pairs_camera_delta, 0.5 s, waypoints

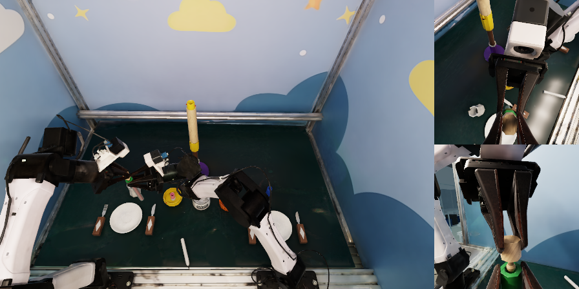R -271 114 717, -89 13 -44, -39 -71 58, 21. L -277 88 682, 60 15 79, 54 65 -54, 18. Camera 885, 2 -64 -77

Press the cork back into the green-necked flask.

R: position x=+0 y=+0 z=-1 rotation rx=+0.8 ry=-0.1 rz=+0.3 grip=-10 | L: position x=-1 y=+9 z=+14 rotation rx=-3.6 ry=-0.1 rz=-0.6 grip=-13
